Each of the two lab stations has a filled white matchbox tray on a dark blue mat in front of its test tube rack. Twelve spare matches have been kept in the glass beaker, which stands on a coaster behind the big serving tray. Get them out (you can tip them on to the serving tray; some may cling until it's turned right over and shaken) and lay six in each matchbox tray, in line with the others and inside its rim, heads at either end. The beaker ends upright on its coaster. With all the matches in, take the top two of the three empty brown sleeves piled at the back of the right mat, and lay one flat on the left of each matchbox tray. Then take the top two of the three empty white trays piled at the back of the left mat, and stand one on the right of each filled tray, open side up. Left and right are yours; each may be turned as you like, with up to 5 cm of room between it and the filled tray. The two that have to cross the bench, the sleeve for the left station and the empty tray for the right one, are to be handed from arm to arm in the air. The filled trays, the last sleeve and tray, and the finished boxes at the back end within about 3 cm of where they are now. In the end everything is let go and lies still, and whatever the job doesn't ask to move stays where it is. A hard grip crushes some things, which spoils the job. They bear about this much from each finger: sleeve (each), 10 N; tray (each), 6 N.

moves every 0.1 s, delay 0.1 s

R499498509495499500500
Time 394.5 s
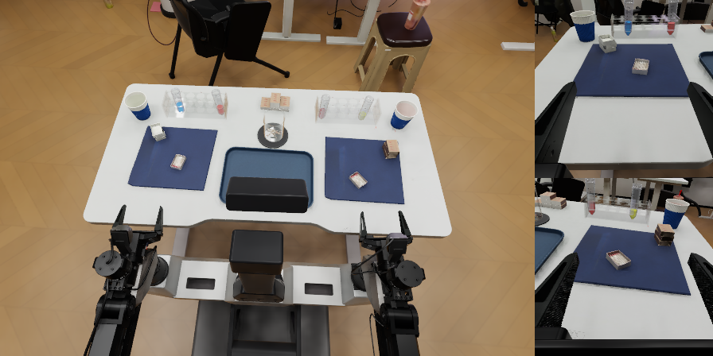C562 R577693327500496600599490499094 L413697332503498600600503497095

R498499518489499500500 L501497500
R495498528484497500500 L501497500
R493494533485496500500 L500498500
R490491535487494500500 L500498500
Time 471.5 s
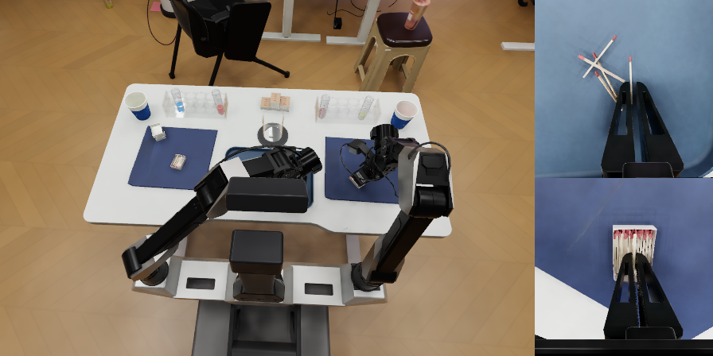C562 R576723367487597519582499558009 L517726366508590542599496489001

L500503498
R500493500 L500497497
R500486501 L500491496
R507482503 L500483497499501501500
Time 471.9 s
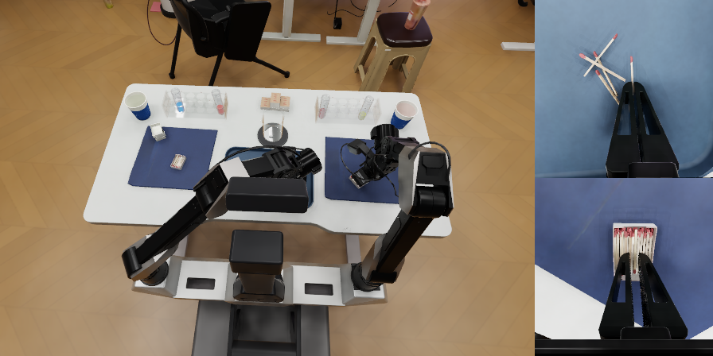C562 R576721367487598518582500558007 L516726365507591542599497489001

R515480506 L501476500
R515484506 L502483502
R510489505 L502493501
R506492502
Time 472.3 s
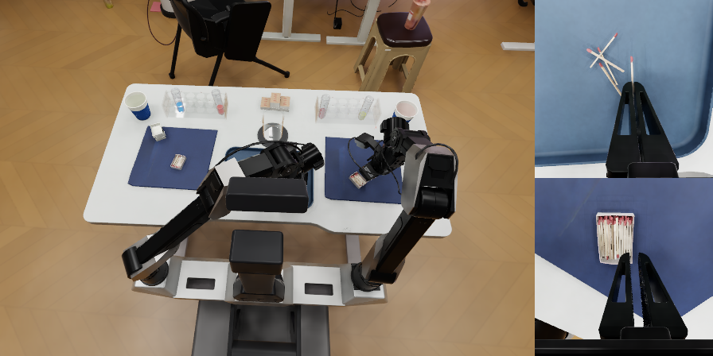C562 R580715368487597519582499557007 L517719365508590542599496489001

R506493502
R506493502
R506494502
R505496502
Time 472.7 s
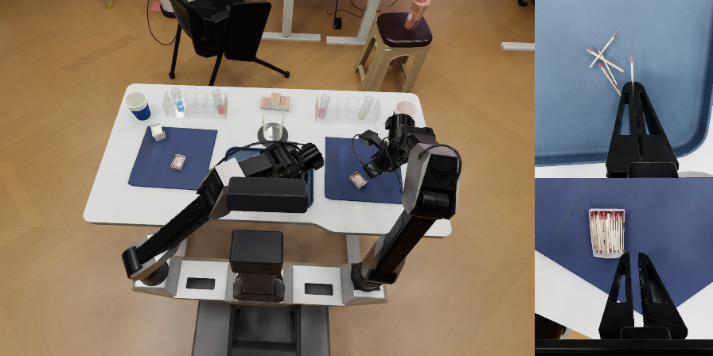C562 R583713369488597520582499557007 L516720365508591542599496489001

R503498501
hold
hold
hold
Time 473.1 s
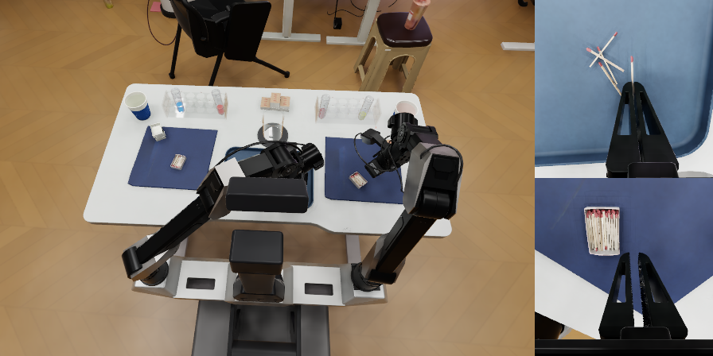C562 R583712369488597520582499557007 L516720365508591541599496489001

R491500498 L498491501500501500500
R483501497499501500500 L495483501
R473500495500501500500 L486479503501502499500
R468500494500501500500 L476481505
R465499494501501500507 L464487504500501501500
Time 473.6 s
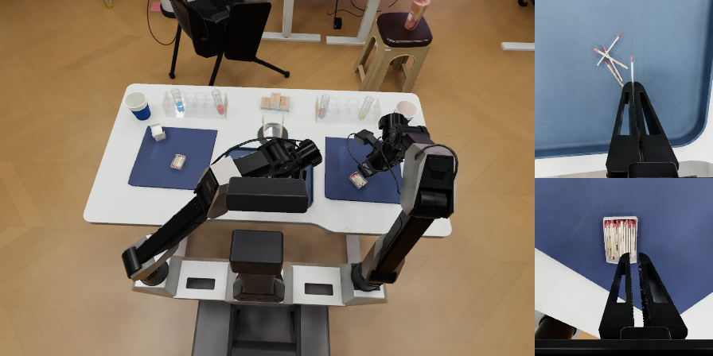C562 R575713368487597518584501554007 L512714365509591541599497486001

R465500494501501500507 L462493505
R465500493501500499505 L461499504500501501500
R465500493501500499500 L461501504
R464499494501501500500 L461500504500501501500
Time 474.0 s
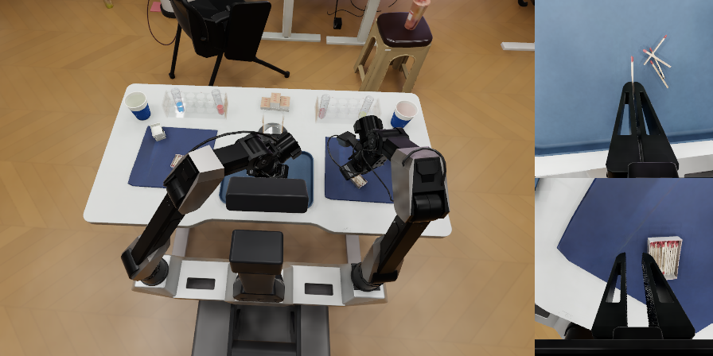C562 R561714366488598519586501552014 L498713368509591541599497484001

R464499494 L462499504
R465500494501500500500 L462499504
R464500494501501500500 L463499504500501500500
R464501495 L463499504
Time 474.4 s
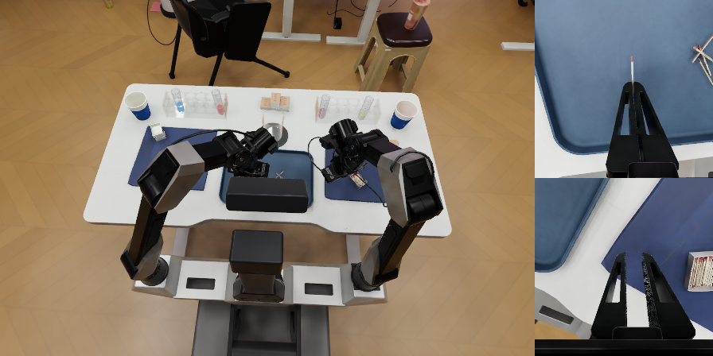C562 R548713364488597519587501549014 L484713370510591541598498481001

R464501495501500499500 L462499504500500500500
R465501495501501499500 L462499505500500501500
R464501494500501500500 L462499505501500501500
R464501494 L463499505501501500500
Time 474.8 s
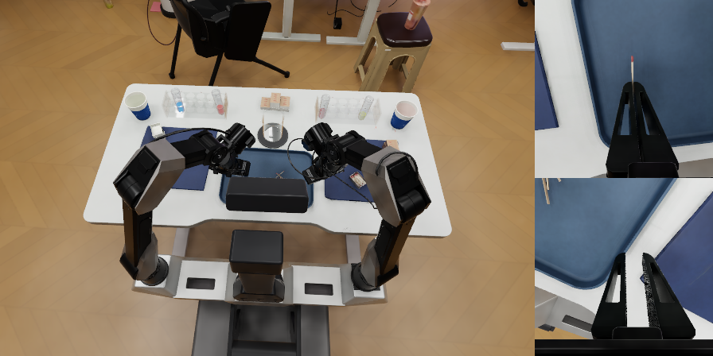C562 R533714362489597520589501546014 L469713372510591540598499479001

R465501494500501500500 L463499504
R465501494 L463498505
R465501493500501499500 L463499504500500500500
R469501494 L463499504
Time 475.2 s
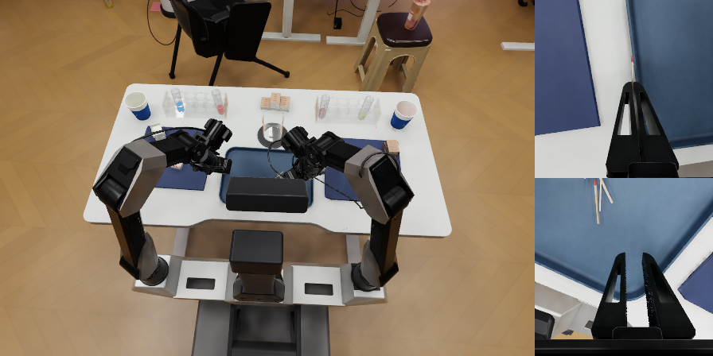C562 R521714361489597520590501544014 L457713373510591540597499477001

R473501495501500500500 L463499505501500501500
R486501498 L463499505
R495500499 L465499504501500500500
L476499503
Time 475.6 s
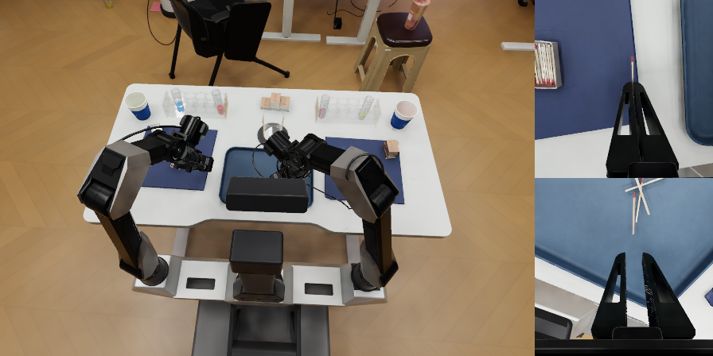C562 R514714359489597520590501544014 L444713375511591540597500475001

L480499503
L482499503500501500500
L480499503
L484499502
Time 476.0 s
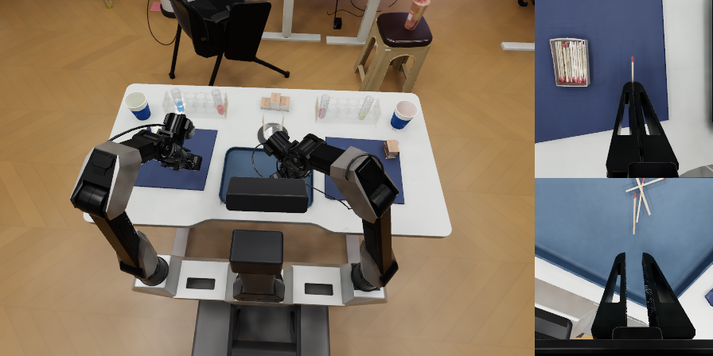C562 R514714359489597521590501544014 L437713377511591540597500474001

L490499501
L492499501
L492499501
L491499501
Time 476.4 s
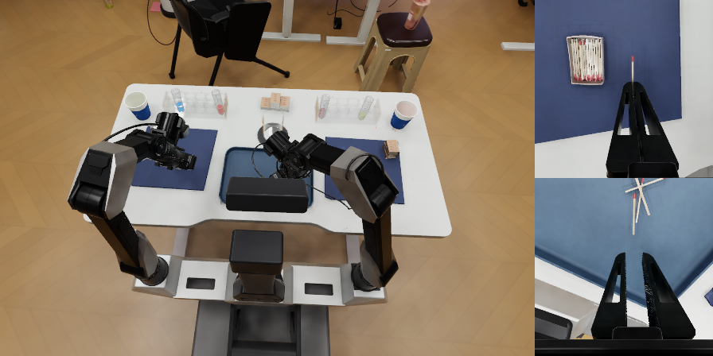C562 R514714359489597521590501544014 L433714377511591540597500474000

L491498501
L491498501
L492499501501500500500
L495499501
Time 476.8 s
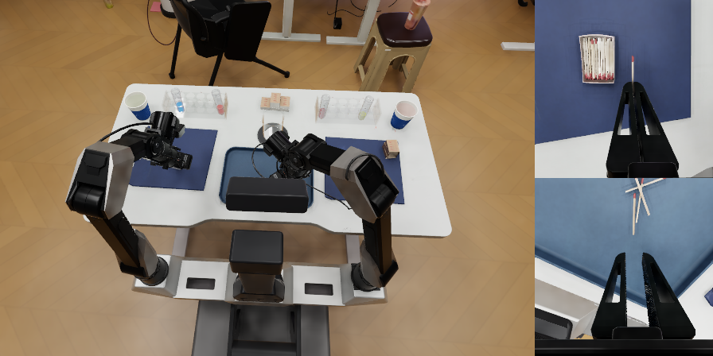C562 R514714359489597521590501544014 L430713377511591540597500474000

L498499501
L499498501
L499498501
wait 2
R500507504 L495503505
R500513508 L490508509
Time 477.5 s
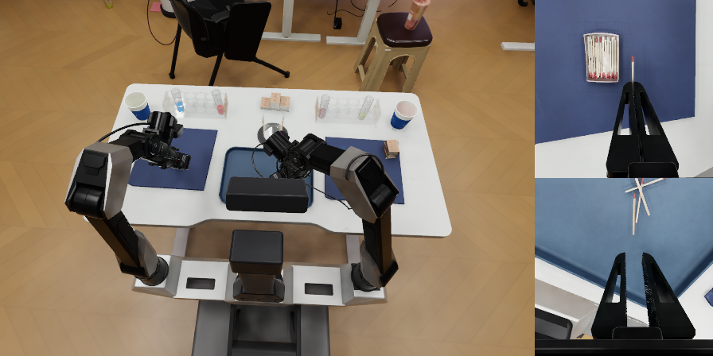C562 R514714360489597521590501544014 L429713378511591541596500474000

R501518510 L485514512
R502520510 L483520513
R501518505 L488520508
R499516500 L494518503
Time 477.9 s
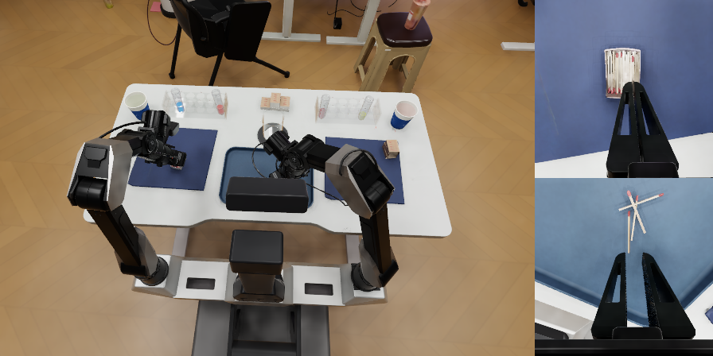C562 R514721364489597522590501543014 L424719383511590541597500474000

R498515496 L499514499
R498514496 L499511499
R499513496 L500507499
R500512497 L500504500
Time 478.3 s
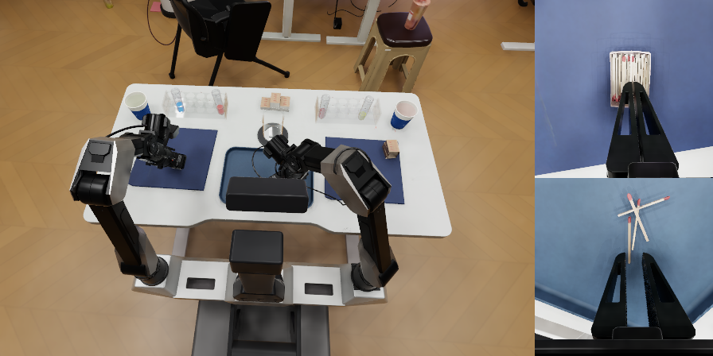C562 R514726363489597522590501543014 L424722383511591541597500474000

R500508498499499499486 L500502500499500500514
R500505498499499499486 L500502500499500500508
R500502499499499500495 L500501500499500500505
R500502499 L500500500
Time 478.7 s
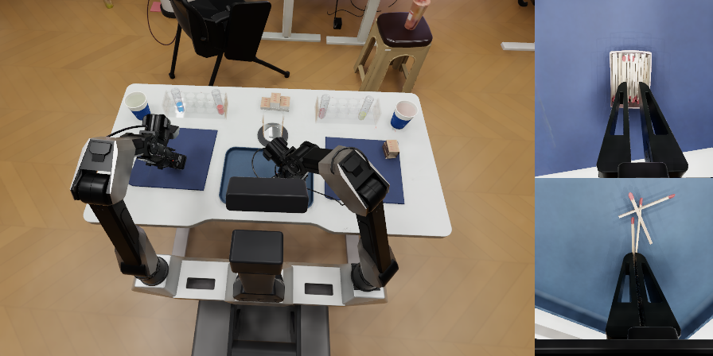C562 R514727363489597522590500543001 L424722383511591540597500474007

R500496498 L500494500
R501491496 L500487501
R501483498 L504481501501502501500
R500477499 L508477501501504501500
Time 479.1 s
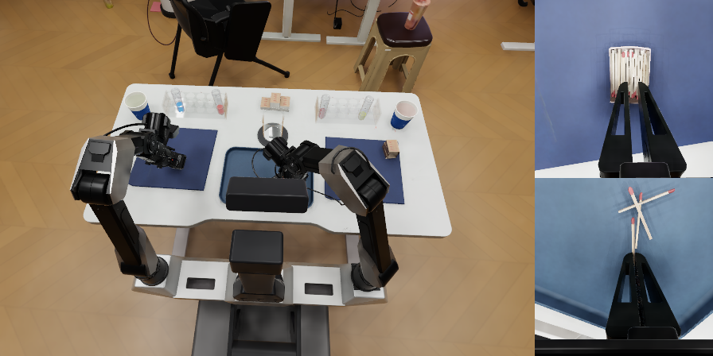C562 R515725362491598519590500543001 L424720382511592538597499474007

R503468501501497501499 L521481500500506501500
R509465501501496501499 L531486499500507500500
R520472501501497501499 L538494497500508501507
R530480501501498501499 L538498497500507501507
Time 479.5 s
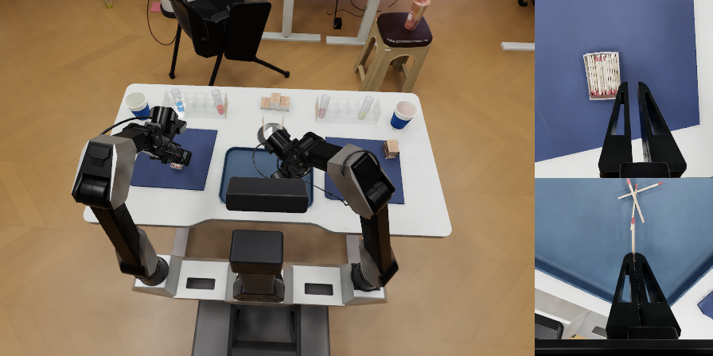C562 R517714362489597520588500548001 L434714381514592537594500465009

R536490499 L539500496499507501505
R538496498500499501499 L538501496499507501500
R538499499500498501499 L539500496499507501500
R538499499 L538500496499507501500
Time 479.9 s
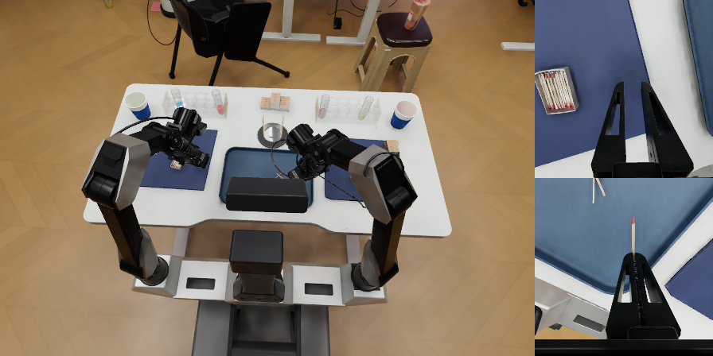C562 R531712361489597519586500551001 L448714379516592535591500457014

R537499499500499500499 L539500497499507501500
R537499499 L539501497499506501500
R537499500501499501499 L539501497499507501500
R538499499 L538501496499507501500
